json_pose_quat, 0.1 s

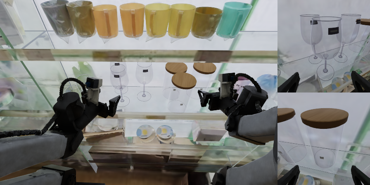R 365 -282 90, 95 19 -24, 20 -98 -1, 93. L 314 144 110, 91 -39 -16, -39 -92 1, 93. Camera -88 0 513, 72 4 -69, 4 -100 -1
{"right": {"position": [0.365, -0.282, 0.090], "rotation": [0.067, -0.783, -0.073, -0.614], "gripper": 0.093}, "left": {"position": [0.314, 0.144, 0.110], "rotation": [0.133, 0.746, -0.150, 0.636], "gripper": 0.093}}

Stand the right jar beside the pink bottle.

{"right": {"position": [0.380, -0.282, 0.102], "rotation": [0.065, -0.769, -0.081, -0.630]}, "left": {"position": [0.321, 0.137, 0.120], "rotation": [0.141, 0.723, -0.150, 0.659]}}
